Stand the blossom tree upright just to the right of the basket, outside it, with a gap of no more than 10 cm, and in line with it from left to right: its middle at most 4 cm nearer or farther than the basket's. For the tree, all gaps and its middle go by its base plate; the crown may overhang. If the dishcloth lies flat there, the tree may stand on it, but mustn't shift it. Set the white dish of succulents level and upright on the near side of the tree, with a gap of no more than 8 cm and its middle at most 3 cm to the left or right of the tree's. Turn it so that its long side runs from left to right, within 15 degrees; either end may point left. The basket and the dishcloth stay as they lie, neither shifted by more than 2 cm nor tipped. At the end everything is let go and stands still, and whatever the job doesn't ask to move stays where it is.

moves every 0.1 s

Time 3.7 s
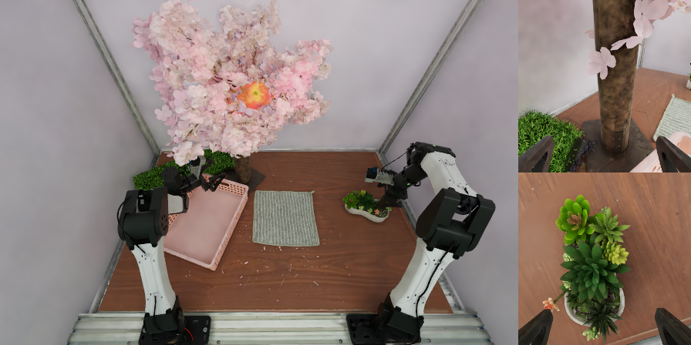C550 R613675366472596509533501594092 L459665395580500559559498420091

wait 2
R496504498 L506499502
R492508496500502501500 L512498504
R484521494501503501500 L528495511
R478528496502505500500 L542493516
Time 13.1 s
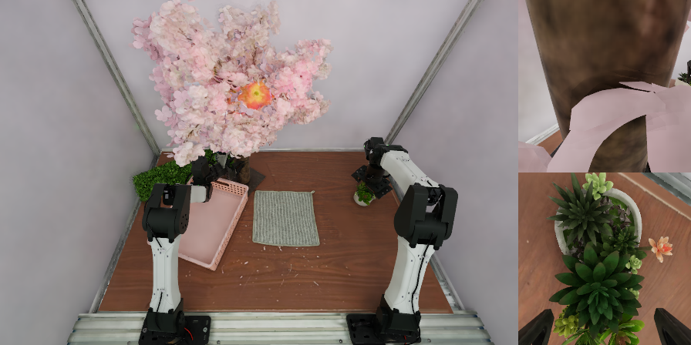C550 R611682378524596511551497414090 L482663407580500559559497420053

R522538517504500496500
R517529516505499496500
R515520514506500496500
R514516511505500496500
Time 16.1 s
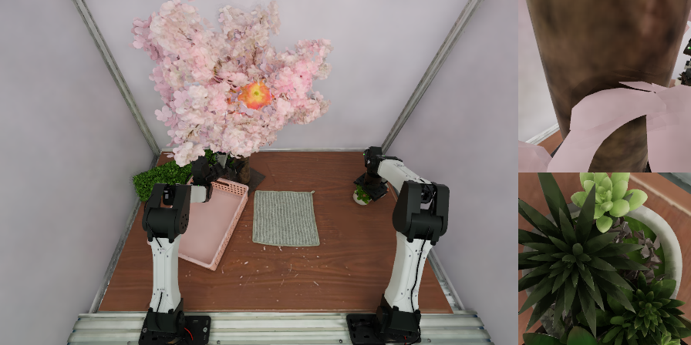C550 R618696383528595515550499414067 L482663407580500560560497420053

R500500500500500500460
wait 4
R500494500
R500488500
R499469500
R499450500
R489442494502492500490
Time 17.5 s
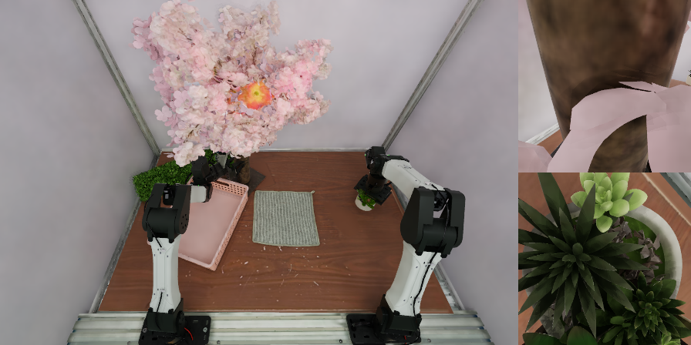C550 R609687369524596512570491429067 L482663407580500560560497420053

R437471475510454503490
R440473480512454503490
R441475481512454504490
R440476480512454504490
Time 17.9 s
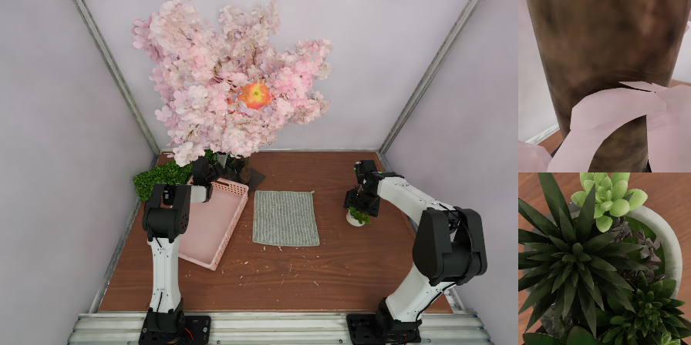C550 R592686355513597519594494466067 L482663407580500560560497420053

R439476479511454505490
R437478477510453505490
R437479475510454506490
R437480473509454506490 L501477497508501500490
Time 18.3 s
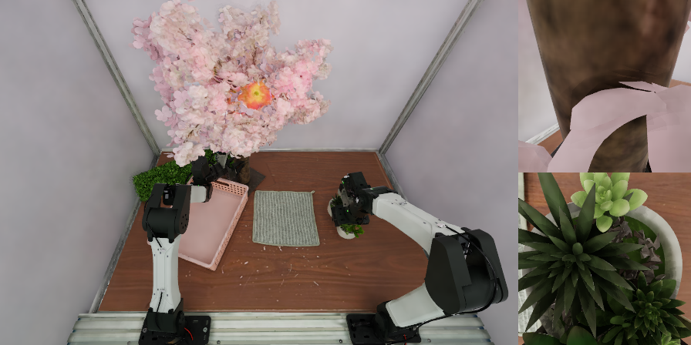C550 R577685345503597523600496505067 L482663407580500560560497420053

R437481470508454507490 L501453494515501500490
R436482470508454507490 L502431491521501499490
R436483467507454508490 L502409489528501498490
R435484466506454508490 L502386487535502498490
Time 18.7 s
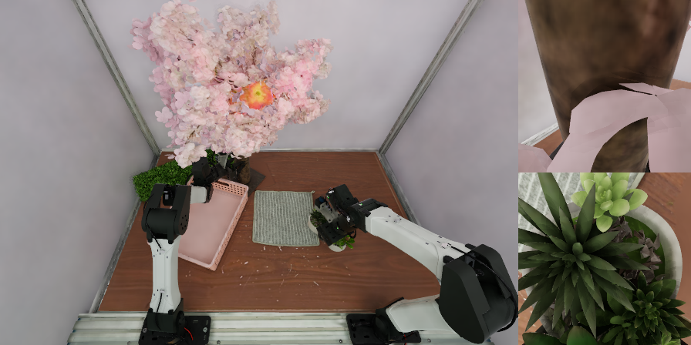C550 R561685333491597521587497549067 L482663407579501561561497421053

R435484465506455509490 L502364484542503497490
R435484463505455509490 L502342481549503497490
R436485460504456509490 L502320478556503496490
R436485460503456509490 L502321477556503495490
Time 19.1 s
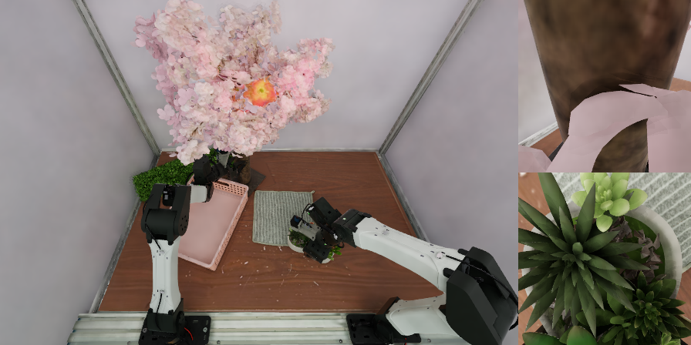C550 R542685319481597513552499585067 L483662407578503562562496422053

R436485459502456510490 L501323476557504495490
R441487463501459509490 L498324474557504495490
R443488468500462509490 L496324474558504494490
R455495479500470509490 L496324474558503494490
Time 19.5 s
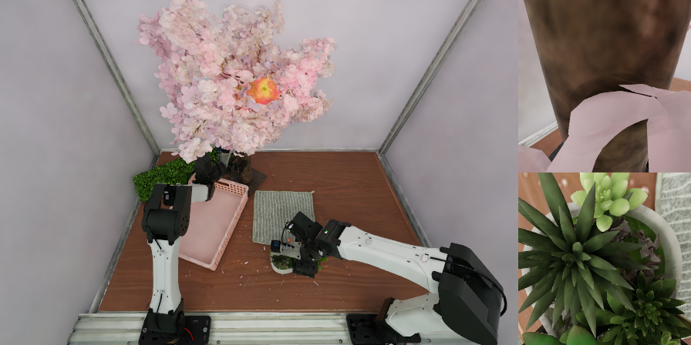C550 R528687307478597503514500599067 L484662408579504562562496422053

R465502486500475508490 L496324474558504494490
R475505493500482508490 L496324474558504494490
R479505496500486508490 L495324474558503494490
R481504496500490509490 L496324474558504494490
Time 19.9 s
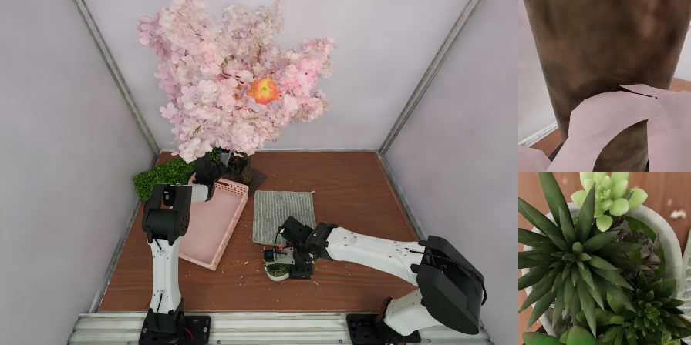C550 R525693306478598500499500600067 L484662408579504562562496422053

R483504494499493509490 L496324474558504494490
R484505494498495508490 L496324474558504494490
R484505494498496508490 L495324474558503494490
R485506494498497507490 L496324474558503494490
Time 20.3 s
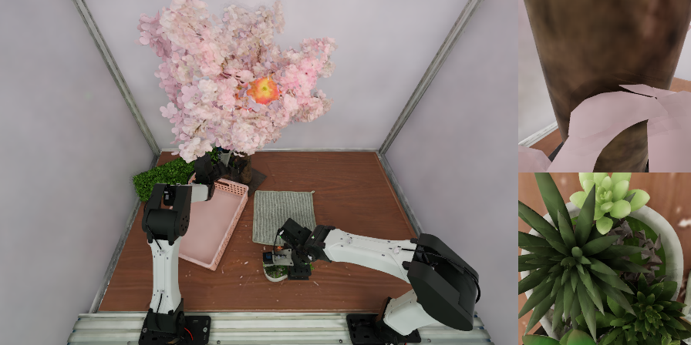C550 R523696307475597500496499600067 L484662408579504562562496422053

R489508493498498506490 L496325474558503494490
R491505492497498504490 L496325474558503494490
R493503492497498503490 L495325474558503494490
R493503492497498503490 L496325473558503494490
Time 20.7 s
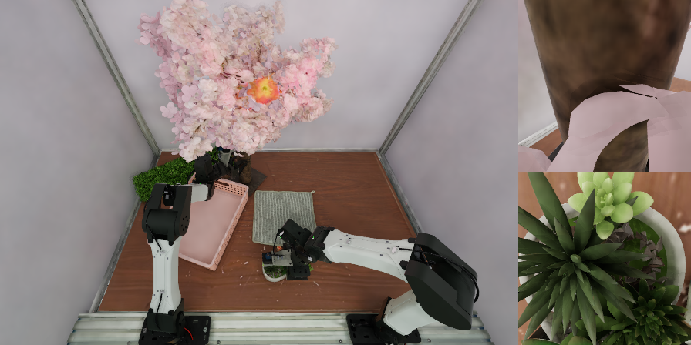C550 R523696307474596500496499600067 L484662408579504562562496422053

R493503492497498503490 L495325473558503494490
R493503492497498503490 L495325474558503494490
R493503492497498503490 L495325473558503494490
R493503492497498503490 L495325474558503494490
R493503492497498503490 L495325473558503494490
R493503492497498503490 L493321472561503494490
R493503492497498503490 L492318470563503494490
R493503492497498503490 L490314468566503494490
R493503492497498503490 L488310466568503495490
R493503492497498503490 L489310466568503495490
R493503492497498503490 L491311465568504495490
R493503492497498503490 L491311466567504494490
R493503492497498503490 L491311466567503494490
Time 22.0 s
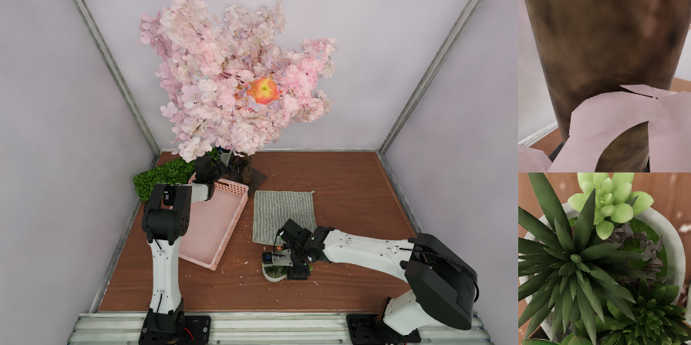C550 R523696307474596500496499600067 L484662408579504561561496421053

R493503492497498503490 L490310467568503494490
R493503492497498503490 L490311467568503494490
R493503492497498503490 L490310467568503494490
R493503492497498503490 L490311467568503494490
R493503492497498503490 L490311467568503494490
R493503492497498503490 L490311467569503494490
R493503492497498503490 L490311467569503494490
R493503492497498503490 L490311467570503494490
R493503492497498503490 L490311467570503494490
R493503492497498503490 L490311467570503494490
R493503492497498503490 L490312466569502494490
R493503492497498503490 L490312466569502494490
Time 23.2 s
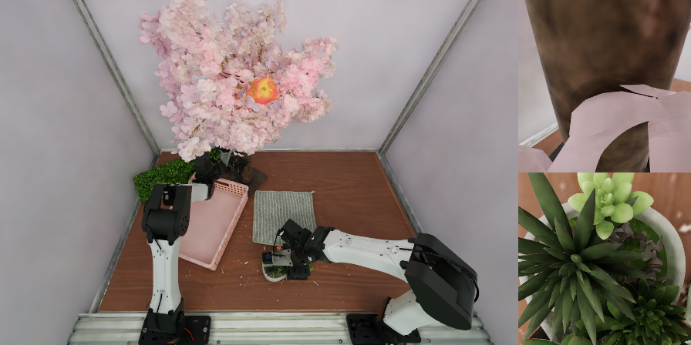C550 R523696307474596500496499600067 L484661408580503560560497420053

R493503492497498503490 L490315466568502494490
R493503492497498503490 L490318466567502494490
R493503492497498503490 L490319466567501494490
R493503492497498503490 L490319466567501494490
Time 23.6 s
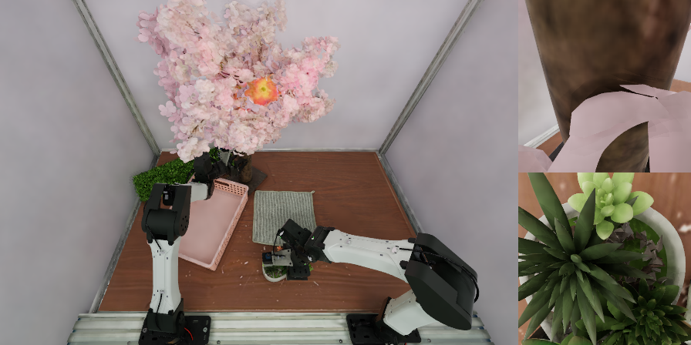C550 R523696307474596500496499600067 L484660408580503559560497420053

R493503492497498503490 L490320466567501494490
R495503494498498502525 L495315467567500494490
R496502496499499502525 L499309467568500493490
R498500498499499501522 L501297468568500493490
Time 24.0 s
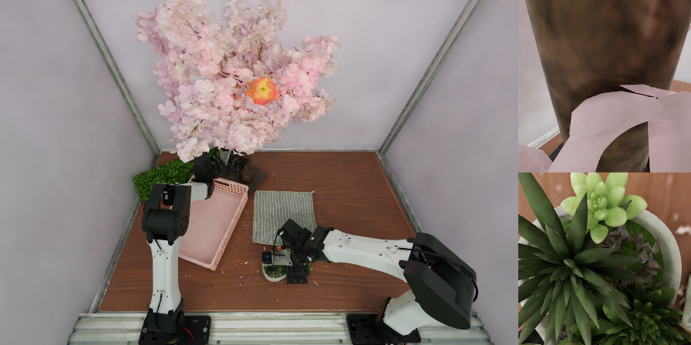C550 R522697307473596501496498600090 L484659408580502559559498420053

R501497498499500499500 L500287469567500492490
R501497497 L499294467566500492490
R503491496 L498291462564500491490
R504485495 L497289457562499491490
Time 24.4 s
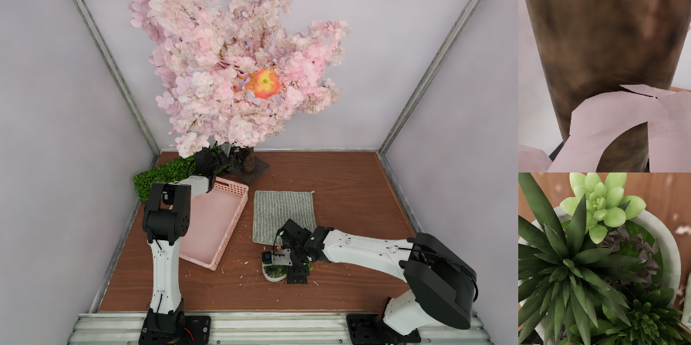C550 R522697307474596501496498600090 L487649411581497558558503419053

R504485495 L494299456560499492490
R508463496 L492293451559499492490
R504463498499499503500 L490300450560499491490
R506444499500499505500 L489293447560498491490
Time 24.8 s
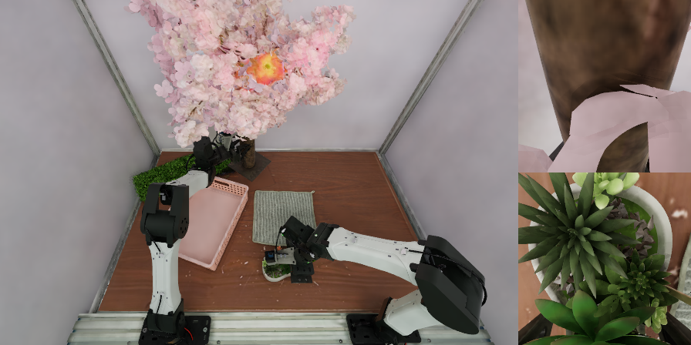C550 R526693307478597500496499600090 L488643412582498558558503418053

R503456497500499505500 L489299447561498491490
R512448495499500505500 L490295442560499491490
R510461494498500504500 L490300442561499491490
R516449495498501506500 L491295439561499491490
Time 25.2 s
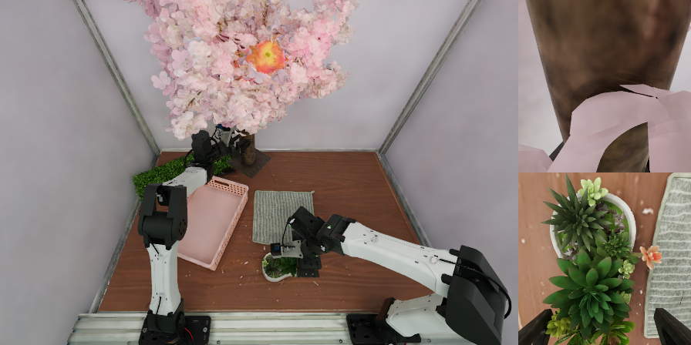C550 R529680309476597503498496600090 L488637412582498558558502418053

R509459493498500506500 L491300439562499491490
R505469492497499505500 L491305440561499491490
R517473496499506512500 L497310430561502491490
R534472502500513520500 L502315422560504492490
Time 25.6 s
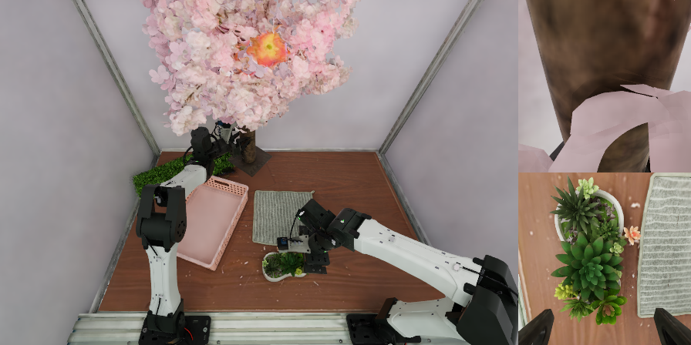C550 R535674310473596505504496600090 L489633410582498557557502418053

R551471509503522529500 L511324408559508491490
R553473511506524534500 L519334396558511491490
R545479511507521535500 L524343388557513491490
R537481512508518535500 L527349389558515490490
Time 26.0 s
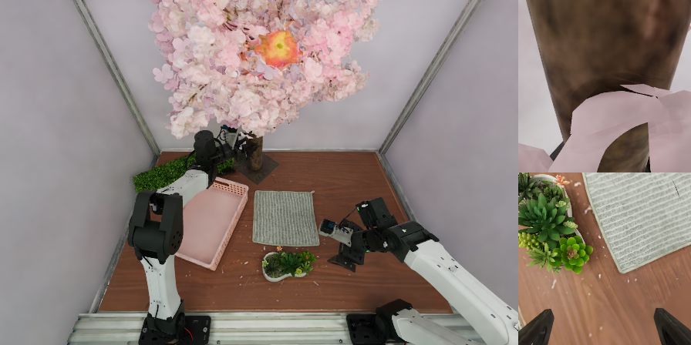C550 R557670315457588522536494593090 L495631399586500552552500414053

R525480511509512532500 L526354392559516488490
R517479509510508528500 L521358397559515486490
R505479505510502523500 L516361402558514484490
R498480503509499518500 L513364405557512482490
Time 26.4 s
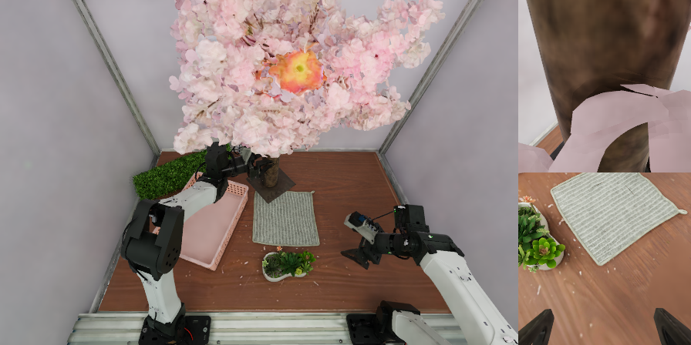C550 R570669319445574538557501582090 L511632377594500533533499406053

R491481500508496514500 L512370411555512480490
R488483499507495510500 L512378417553511479490
R488486498505495508500 L508391430551510478490
R489487497504496507500 L504403443549507478490
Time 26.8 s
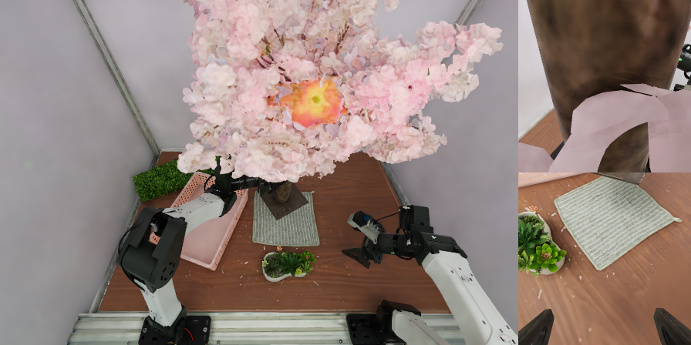C550 R570667320441571539556501583090 L522634360598500520520500402053

R490488497504496507500 L496415458548504477490
R490488497504497507500 L492424470547501476490
R490488497504497507500 L487428481548499475490
R490488498503497507500 L487437487548498475490
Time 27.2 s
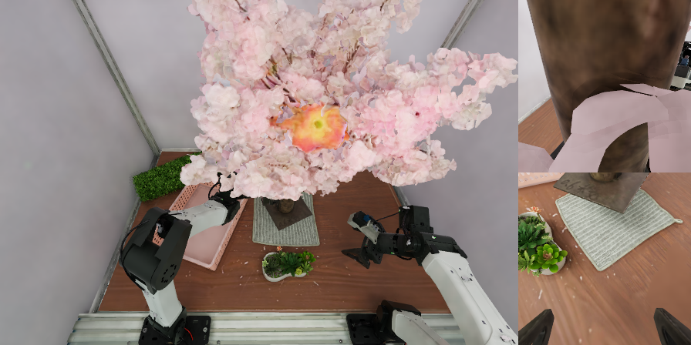C550 R570667320440570539556501583090 L524638355599499515515501401053

R491488498504497506500 L488444488547498476490
R491488498504497506500 L489456490544498477490
R491488498504497506500 L489465491542498478490
R491488498504497506500 L489469492539498479490
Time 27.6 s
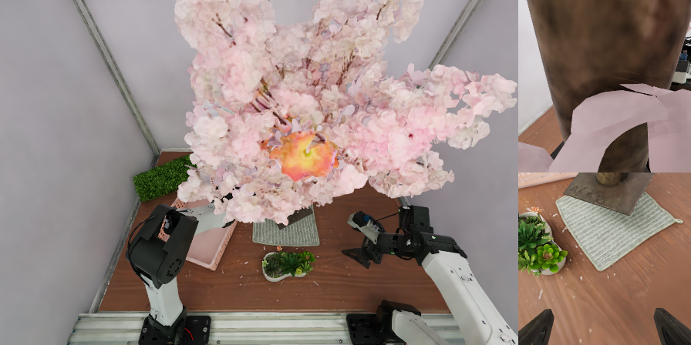C550 R570667320440570539556501583090 L524643355599495515515506401053

R491488498504497506500 L489465492538498480490
R492489498503497506500 L489453492539497479490
R493492499502498505500 L488436491542497478490
R496495499501499503500 L488422491545497476490
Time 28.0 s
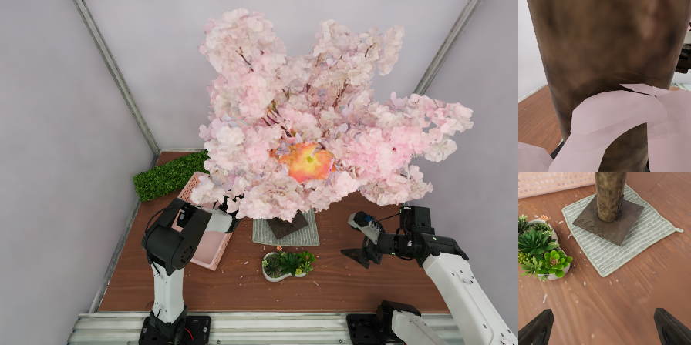C550 R568665319437567540554501584090 L524657354599500515515499401053

R498497499 L490424494542497478490
R498498500 L491436497536498481490
R498498500 L492453499528498485490
R499498500 L494465501520498489490
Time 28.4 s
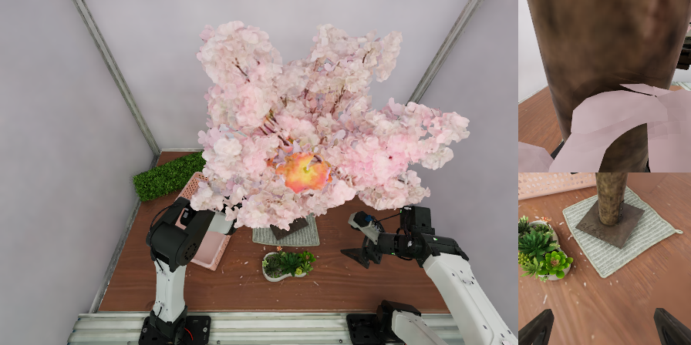C550 R568665319436566540554501584090 L524661354599500515515499401053

R498499499 L494467502517498490490
R498499499 L495466505516498491490
R499499499 L495471505514498492490
R499499500 L496477504512498494490
R498499500 L496477504512498494490
L496476504512498494490
L496476504512498493490
L496476504512498493490
L496476504512498493490
L496476504513498493490
L496476504513498493490
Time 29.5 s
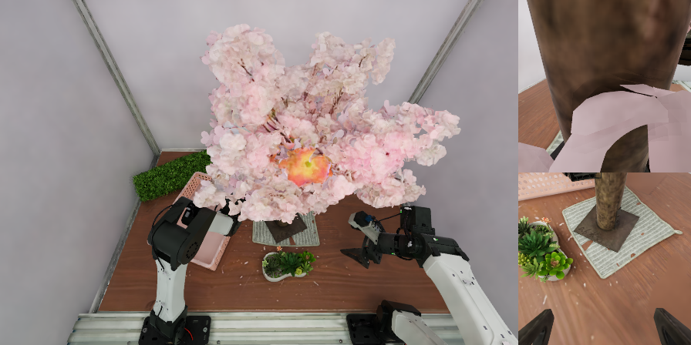C550 R568664320436566540554501584090 L524663354599502516516497401053

L496476504513498494490
L497502500503498498539
L498529496494498503539
L498531496493499503532
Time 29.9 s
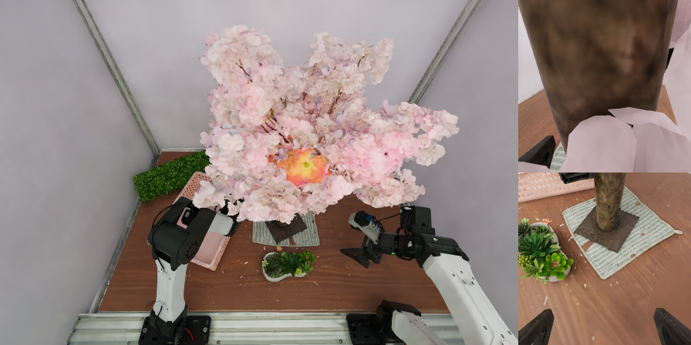C550 R568664320436565540554501584090 L524660354599498516516501401090

L497540496488499506500
L490541496487499506500
L482543495486499507500
L462541491486499506500
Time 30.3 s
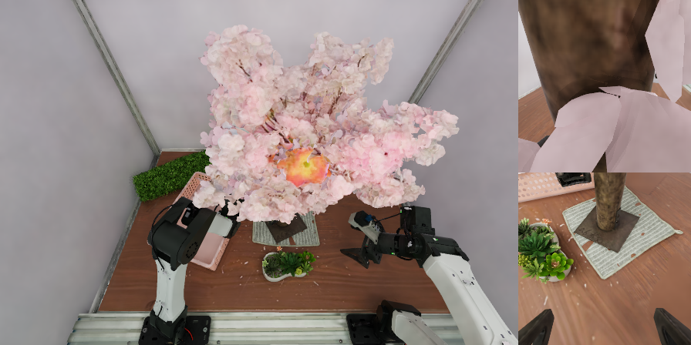C550 R568664320436565540554502584090 L522663353599500516516499401090

L444535489487499505500
L429526486488497503500
L425515483491496501500
L425511481492489502500
